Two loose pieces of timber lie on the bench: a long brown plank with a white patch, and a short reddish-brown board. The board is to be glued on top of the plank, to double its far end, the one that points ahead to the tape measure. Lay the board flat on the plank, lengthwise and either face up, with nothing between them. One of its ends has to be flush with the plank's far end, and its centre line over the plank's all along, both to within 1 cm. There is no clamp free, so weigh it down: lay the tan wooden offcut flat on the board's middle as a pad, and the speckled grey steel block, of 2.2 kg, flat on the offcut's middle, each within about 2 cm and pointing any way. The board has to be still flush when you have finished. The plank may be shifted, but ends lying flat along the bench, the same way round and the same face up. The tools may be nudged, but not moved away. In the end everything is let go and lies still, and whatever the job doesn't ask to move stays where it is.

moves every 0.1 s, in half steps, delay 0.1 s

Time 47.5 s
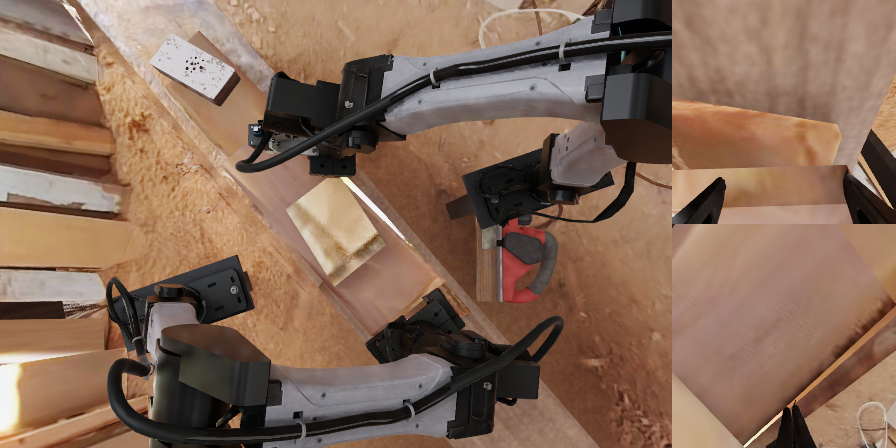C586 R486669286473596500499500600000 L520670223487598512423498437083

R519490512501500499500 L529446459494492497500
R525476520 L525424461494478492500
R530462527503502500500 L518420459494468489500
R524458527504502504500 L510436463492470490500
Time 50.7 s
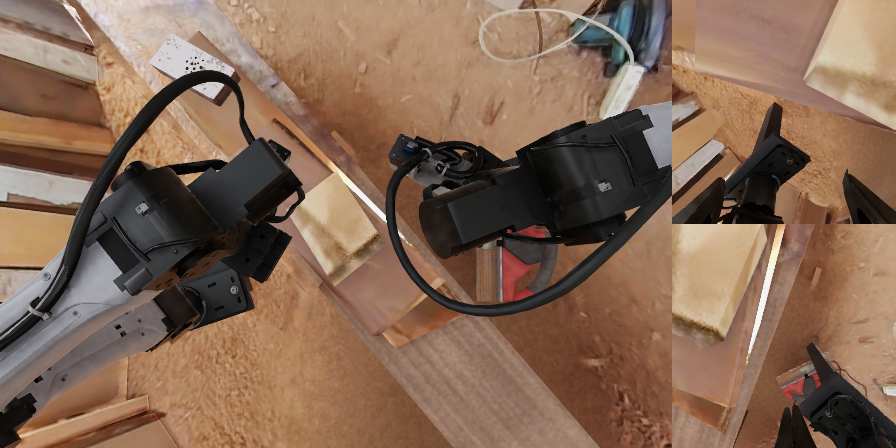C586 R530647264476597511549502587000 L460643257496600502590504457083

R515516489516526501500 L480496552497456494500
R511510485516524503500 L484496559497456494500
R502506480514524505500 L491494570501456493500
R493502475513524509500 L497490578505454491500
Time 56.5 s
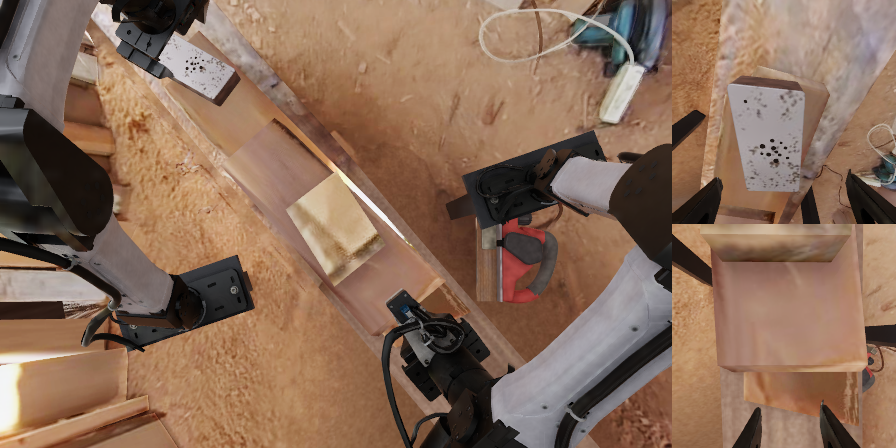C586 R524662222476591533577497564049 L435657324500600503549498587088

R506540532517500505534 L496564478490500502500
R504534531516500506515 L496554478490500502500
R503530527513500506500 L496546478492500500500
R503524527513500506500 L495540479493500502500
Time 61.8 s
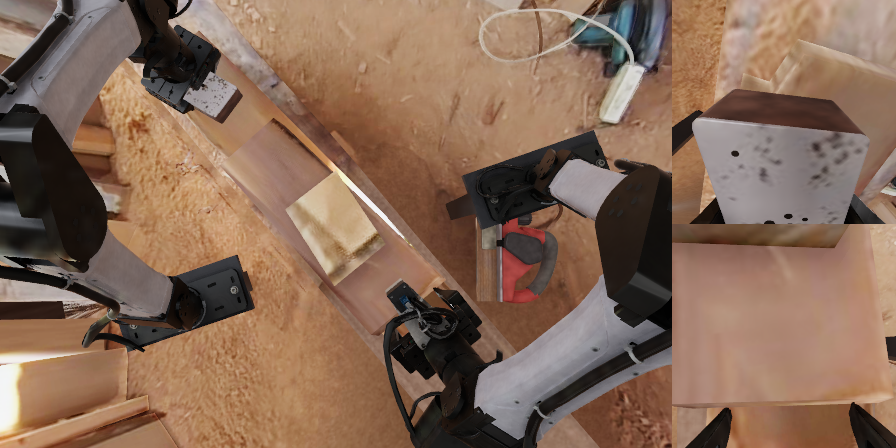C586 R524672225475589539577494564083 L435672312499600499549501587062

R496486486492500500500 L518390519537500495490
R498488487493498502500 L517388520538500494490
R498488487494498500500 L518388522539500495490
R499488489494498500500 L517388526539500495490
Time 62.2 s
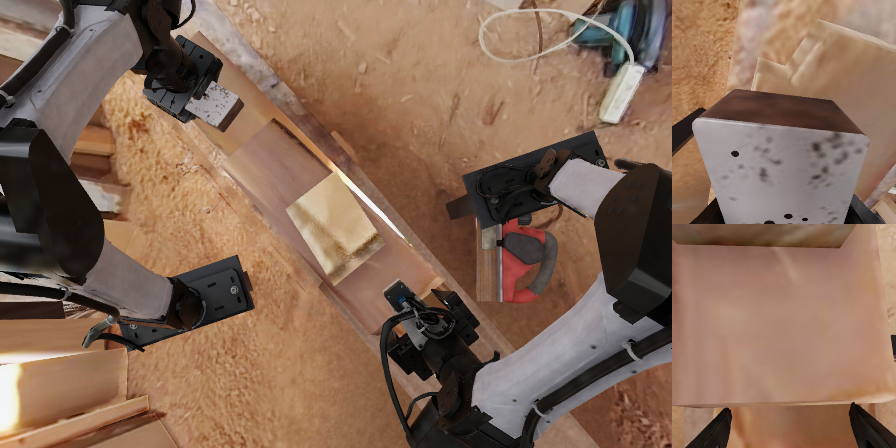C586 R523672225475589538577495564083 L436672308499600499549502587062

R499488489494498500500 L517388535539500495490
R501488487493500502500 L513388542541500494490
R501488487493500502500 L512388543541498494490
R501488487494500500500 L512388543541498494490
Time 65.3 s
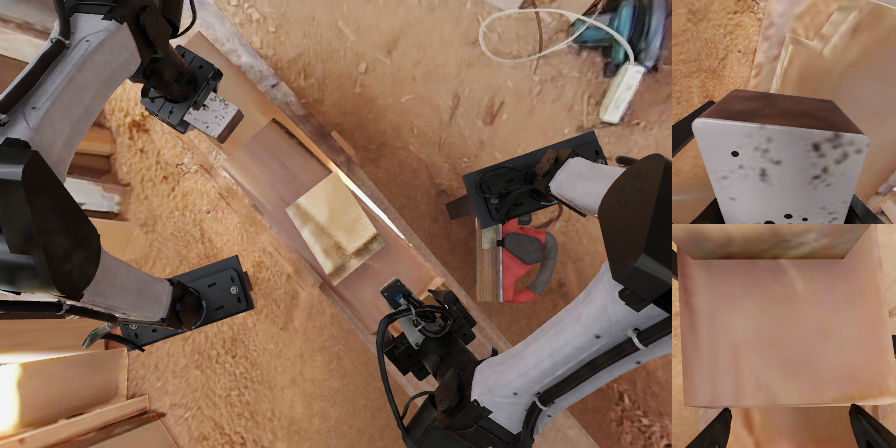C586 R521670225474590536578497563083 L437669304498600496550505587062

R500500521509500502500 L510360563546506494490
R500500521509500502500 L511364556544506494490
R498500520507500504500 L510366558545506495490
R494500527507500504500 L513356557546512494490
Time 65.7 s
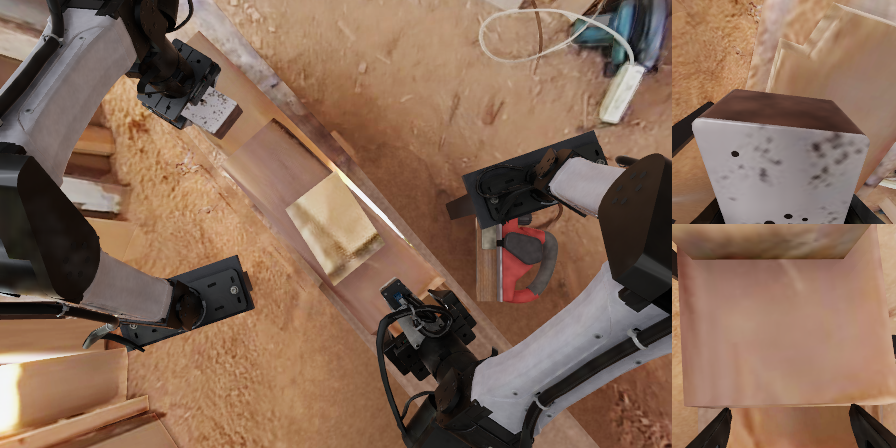C586 R521670225474590536578497563083 L437666306499600497550503586062

R494500527507500504500 L513360555544512494490
R496500529509500502500 L513362555544510494490
R492500533510500504500 L514356556546514494490
R490500532510500504500 L515362552544512494490
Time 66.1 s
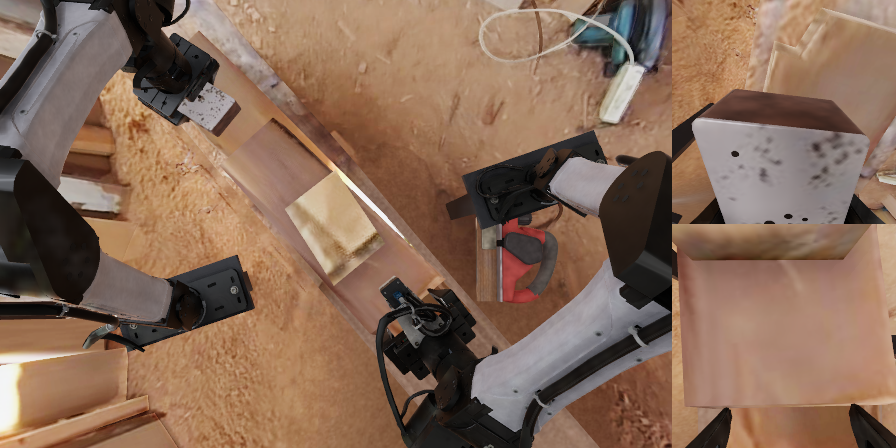C586 R521670225474590535577498563083 L437663306498600497553503585062

R492500530510500504500 L514368550544510494490
R494502530510500504500 L514372550545508492490
R490502534510500504500 L518364549542516492490
R490502534510500504500 L518364549542516492490
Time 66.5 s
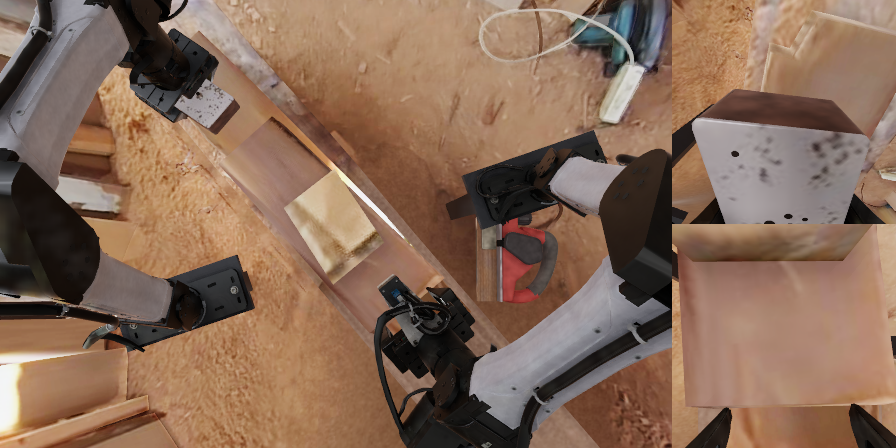C586 R521670226474590535577498563083 L437661306499600496556504583062

R492502533510502504500 L517368550544512494490
R492504536512500505500 L518370552544516494490
R492504539512500505500 L519366547542518492490
R492504539513500504500 L518368546542518492490
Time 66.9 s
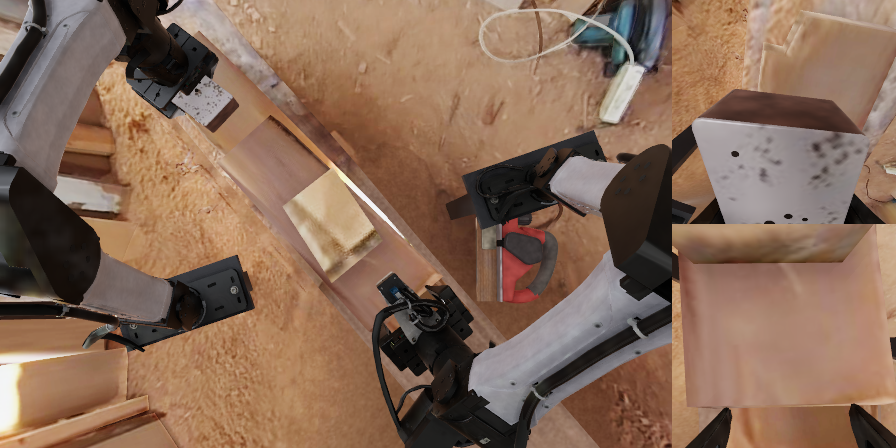C586 R520670227474590535577498563083 L438658307499600497560503580062

R488504540513500504500 L518372549542516492490
R485506543513500504500 L518374546539518492490
R484506545513500504500 L518374543538518494490
R484506547513500504500 L518382543538516494490
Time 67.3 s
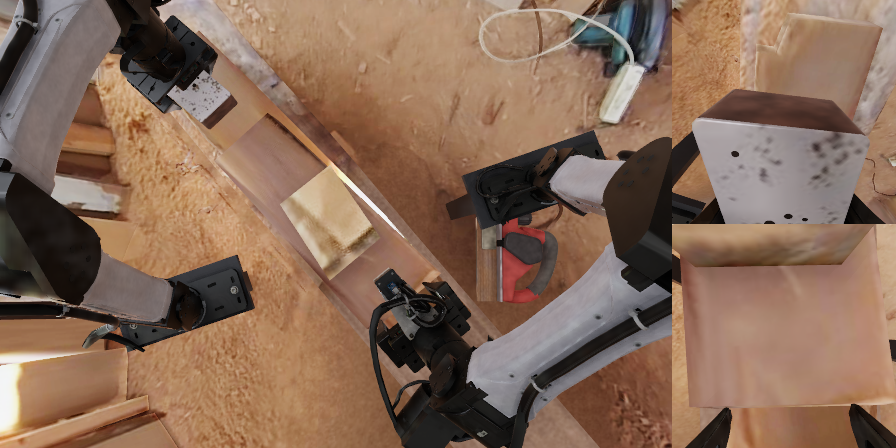C586 R519669228473590534577499563083 L438654308499600497565503576062

R484508547514500502500 L516392542538512494490
R489508544514500502500 L513398539536508493490
R493508540514500502500 L513400536536506493490
R496510537514500502500 L513400536536504493490
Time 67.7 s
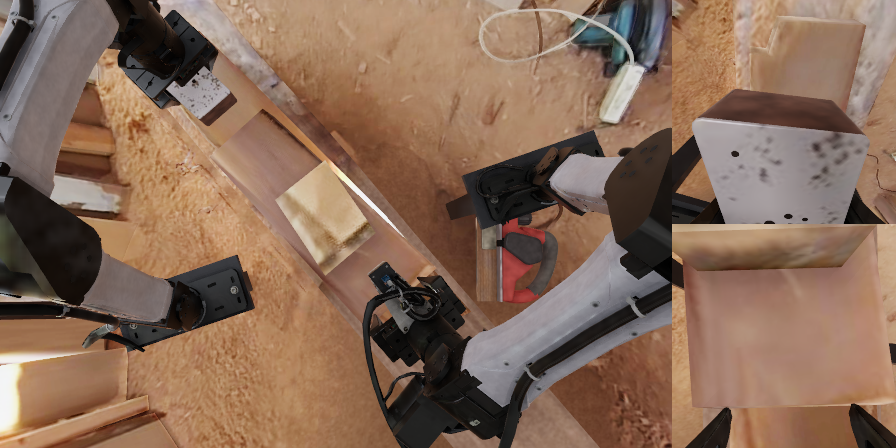C586 R517669230473590534577499563083 L439653309499600498567502574062

R496510534514500502500 L513400536536504493490
R496510534514502502500 L512400538536504493490
R496510534514502502500 L513400536536504493490
R496510534514502502500 L513400536536504493490
R496510534514502502500 L513400536536504493490
R496510534514502502500 L513400536536504493490
R510506507508498500500 L513400536536504493490
R526504480501494499500 L512402535535504494490
R526504475 L508408529532504494490
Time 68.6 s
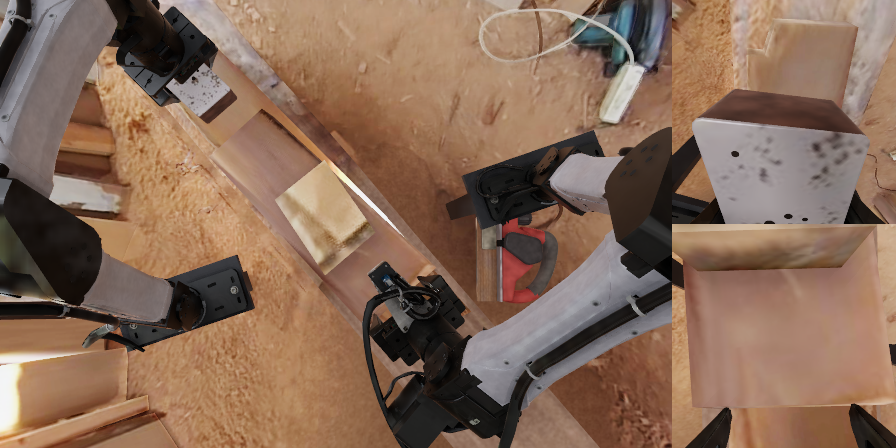C586 R517669230473590534577499564083 L440651310500600501568499573062

R530510482494496492500 L505422521527502494490
R535514491489496485500 L504436514522502496490
R542520498483496480500 L501442511520500496490
R548520503480494474500 L502444513521500498490
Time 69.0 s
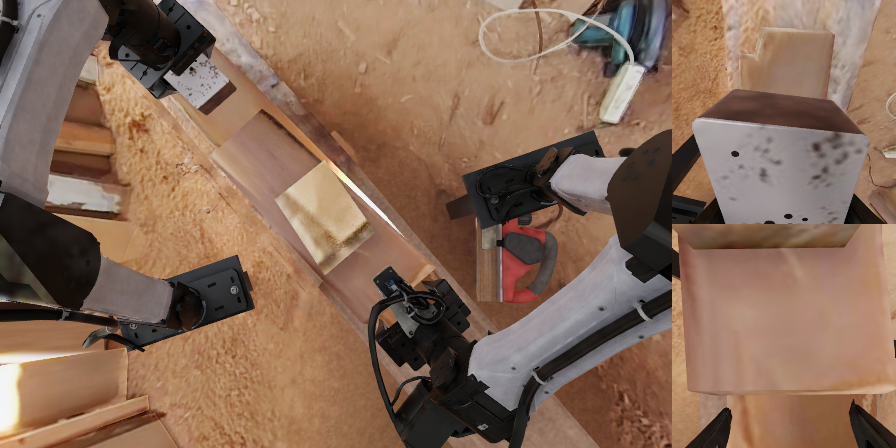C586 R521671228475592530576499565083 L440648311501600504569497573062

R540520504473494467500 L502444513521500498490
R530522503467496462500 L501444514521500498490
R529522504477494466500 L502444513521500498490
R531520504486492474500 L502444513521500498490
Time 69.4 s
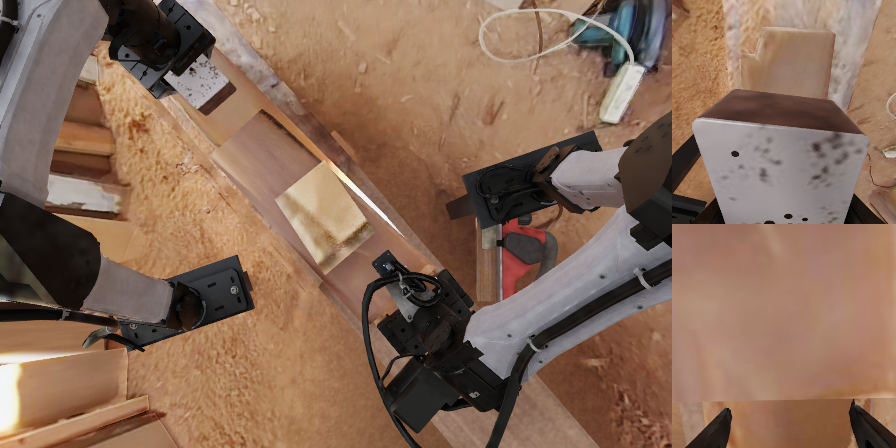C586 R522673230488598518577497564083 L440648311501600504569497573062

R522516515498492485500 L502444513521500498490
R511518529507496493500 L502444513521500498490
R503516538513498498500 L502444513521500498490
R495514547519500503500 L502446513520500496490
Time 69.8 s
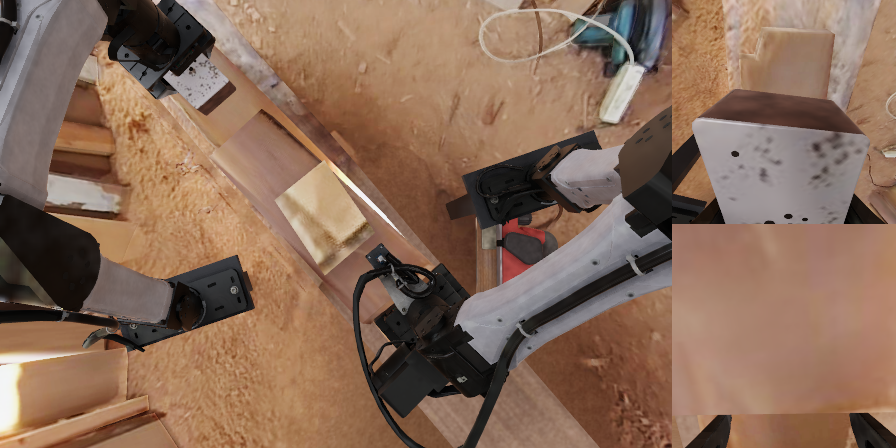C586 R522673230490598516576497565083 L440646311501600506569495573062

R486512557520502505500 L501456514517500496490
R478512566522502506500 L501474511510500498490
R471512571522502506500 L499490507
R467512575520502505500 L500498506
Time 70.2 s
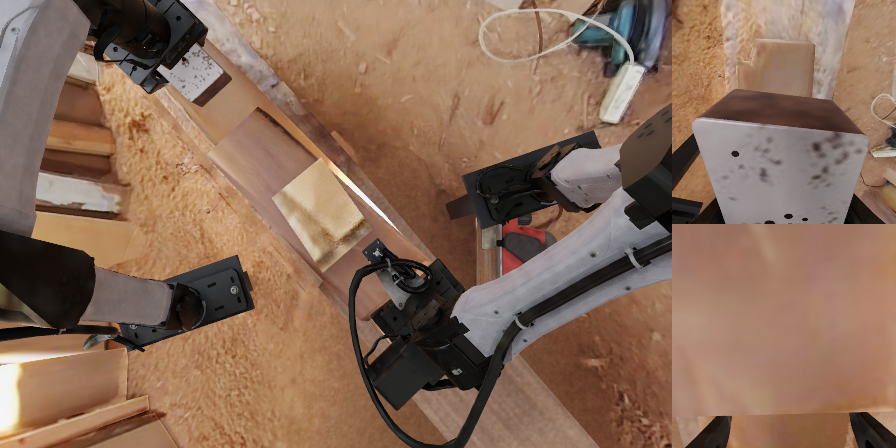C586 R520673233490598516576497565083 L440641312502599512569490572062

R467512575521504503500 L500498506
R465514574520504502500 L500498508
R467514570520504502500 L500498508
R468514568520504502500 L500498508
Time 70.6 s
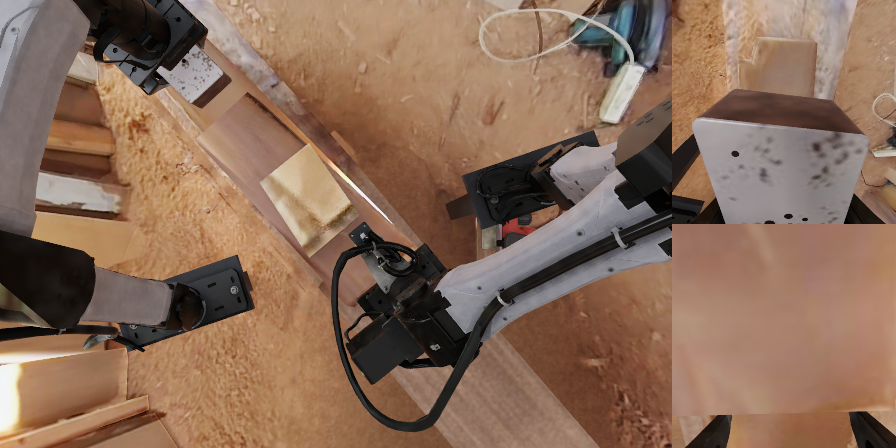C586 R515673239490598516577497564083 L440641312502599511569491572062

R477514558520502502500 L500498508
R480514555518502501500 L500498508
R481516553518502501500 L500498508
R480516552518502501500 L500498508
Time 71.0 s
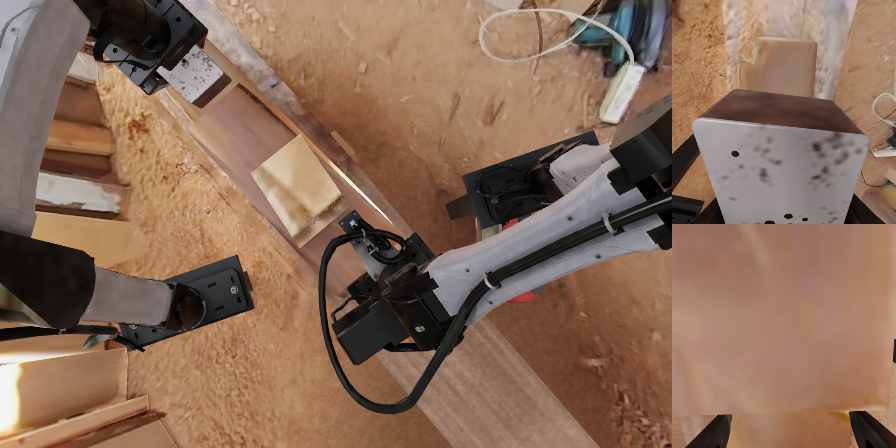C586 R512673242490598516577498564083 L440641312502599512569490572062

R481516550518502501500 L500498508
R485516546518502501500 L500500506
R485516546518504501500 L500500506
R484516547518504501500 L499502504
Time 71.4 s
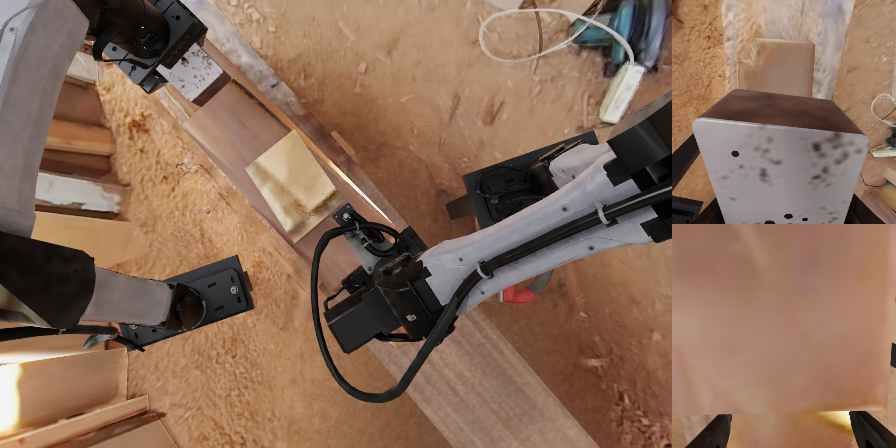C586 R510672244490598516577498564083 L440641312502599512569490572062

R483516549518504501500 L499502504
R485516546518504501500 L499502504
R489518542518504501500 L499502504
R492518539518504501500 L499502504
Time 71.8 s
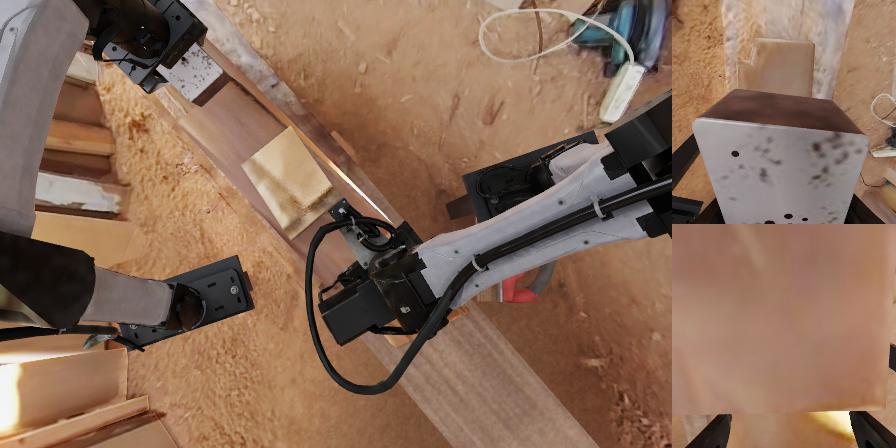C586 R509672245490598516577498564083 L440641312502599512569490572062

R493518537518504501500 L499502504
R493518537518504501500
R492518539518504501500
R492518539518504501500
R493518537518504501500
R489518544518506501500 L499508501497500500490
R484516550518508501500 L499514501493500502490
R479518559518510501500 L500522500487500502490
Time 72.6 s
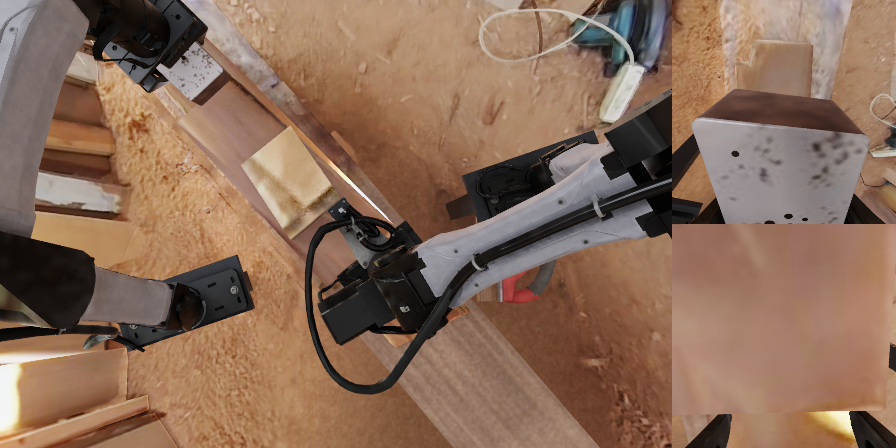C586 R508672246490598515577498564083 L440641313502599513569489572062

R476518565518512501500 L499532499483500504490
R475518566518512501500 L500546497476500505490
R476516565518510498500 L500558494473500506490
R483516557518508498500 L498554493475500504490
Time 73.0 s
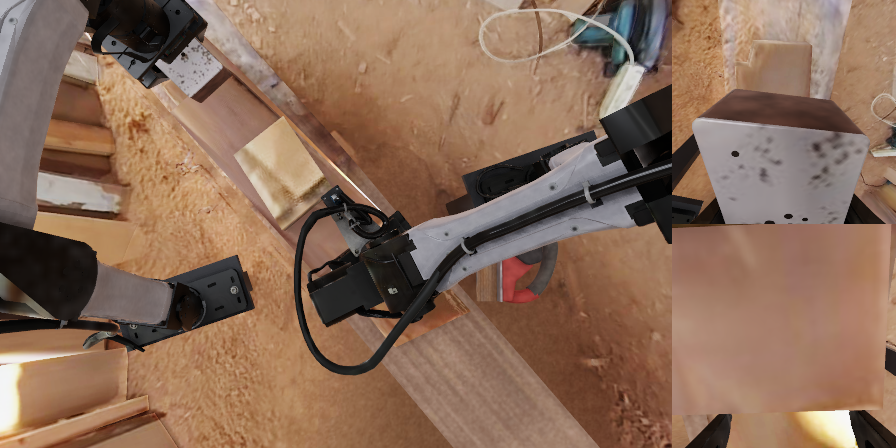C586 R505672250490598515578499562083 L441642313502600509569492572062

R483516555520508499500 L500546492479500505490
R487518550518506498500 L500536492482500505490
R487518550517506499500 L500532492482500505490
R487518550517506499500 L498534490482500505490
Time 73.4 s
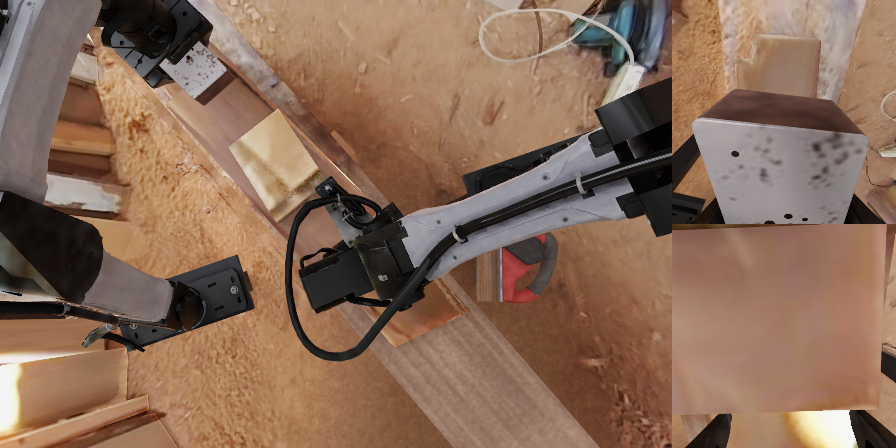C586 R503672252490598515578499562083 L441644314501600505569495572062

R487518550518508498500 L498534487483500504490
R488518552518508498500 L498534485483500504490
R488518549518508498500 L498532485483500504490
R492518544518508498500 L498532485483500504490
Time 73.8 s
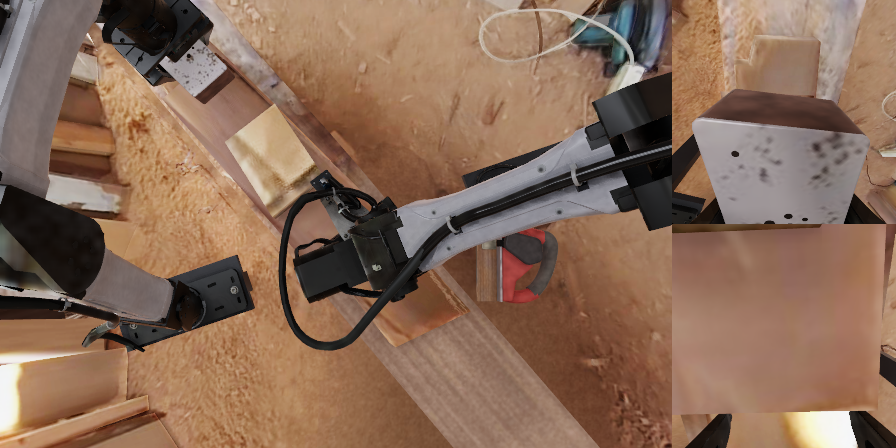C586 R502672254490598515578499562083 L441644314501600505569496572062

R493518540518508498500 L498532485485500505490
R495518538518508498500 L498532485485500505490
R495518538518508498500 L498532485485500505490
R495518538518508498500 L498532485485500505490
R495518538517508499500 L498532485485500505490
R495518538517508499500 L498530487485500505490
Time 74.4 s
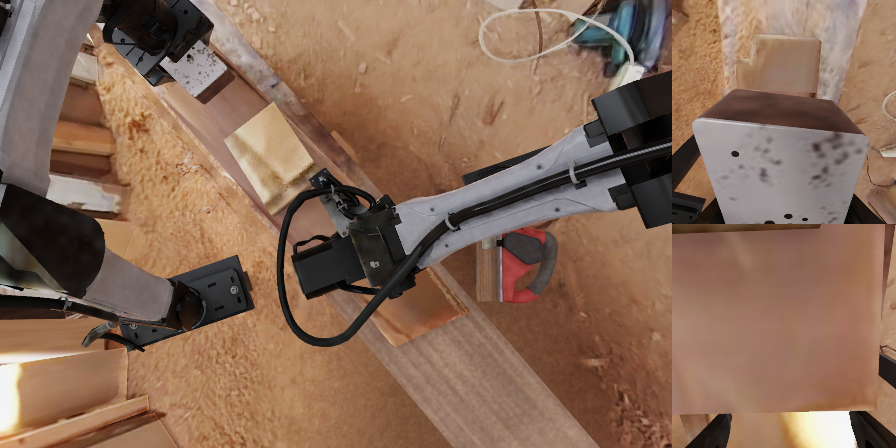C586 R502672255490598515578499562083 L441645314501600504569497572062

R495518538518508498500 L498524487489500503490
R495518538518508498500 L497512492493500502490
R495518538517508499500 L498504493
R495518538517508499500 L498504493
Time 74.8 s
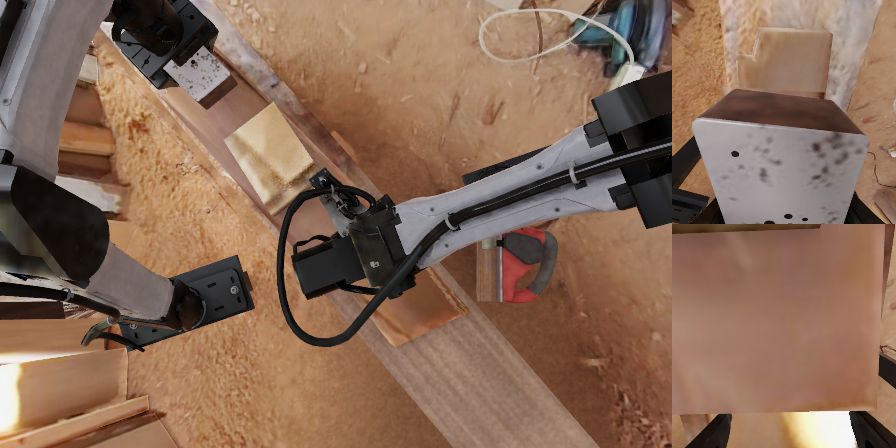C586 R502672255490598515578499562083 L441648313500600499569501572062

R495518538518508498500 L498504493
R491518546517508496500 L498504493
R487520550515508498500 L498504493
R480520558515508498500 L498504493
R479520562515506498500 L498504493
R478518563517506496500 L497504494
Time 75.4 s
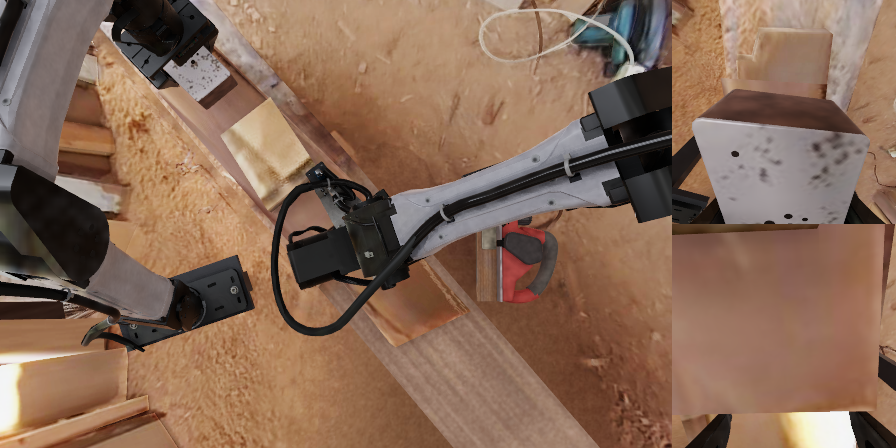C586 R499672258490599514579500562083 L441648313500600499569501572062

R479520562517506496500 L498504496
R483520552517504496500 L498504496
R487518550517506496500 L498504496
R487518547517506496500 L498504496
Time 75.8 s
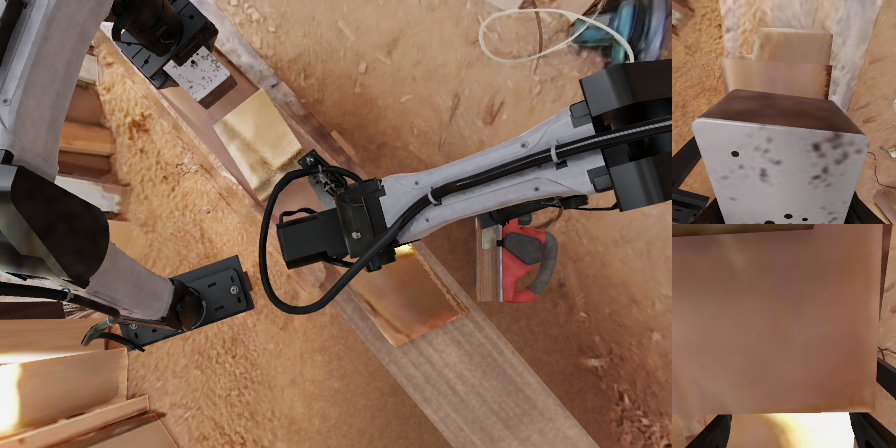C586 R497672261490599513579499561083 L441648313500600499569501572062

R485518549515506498500 L498504496
R485518549515506498500 L498504496
R487518550515506498500 L498504496
R485518549515506498500 L498504496
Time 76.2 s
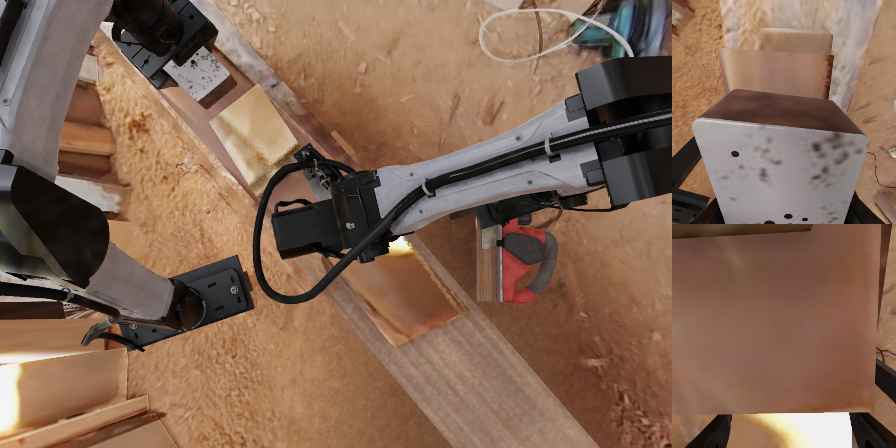C586 R496672263490599513579500562083 L441648313500600499569501572062

R488518546517506496500 L498504496
R489518542517506496500 L498504496
R493518537517506496500 L498504496
R495518536515506498500 L498504496
